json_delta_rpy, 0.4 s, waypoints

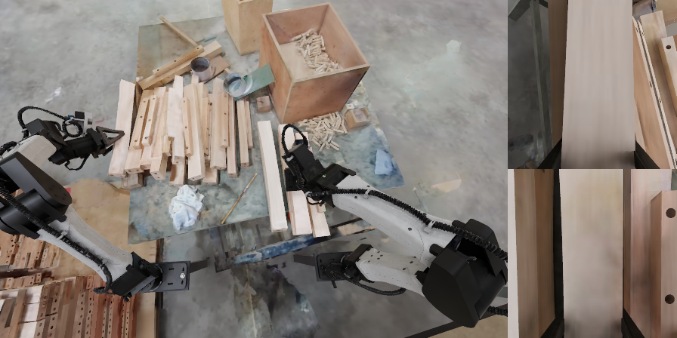R 280 -151 72, 42 2 -91, 5 -100 0, 40. L 457 450 58, 58 -63 -52, 5 -61 79, 48. Camera 57 12 735, 36 -4 -93, -5 -100 2

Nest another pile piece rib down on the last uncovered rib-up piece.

{"right": {"position": {"x": 3.3, "y": -5.6, "z": 14.5}, "rotation": {"roll": 0.0, "pitch": -0.4, "yaw": -0.3}, "grip": 0.59}, "left": {"position": {"x": -3.9, "y": -9.8, "z": 10.0}, "rotation": {"roll": -1.9, "pitch": 1.7, "yaw": 0.0}, "grip": 0.06}}
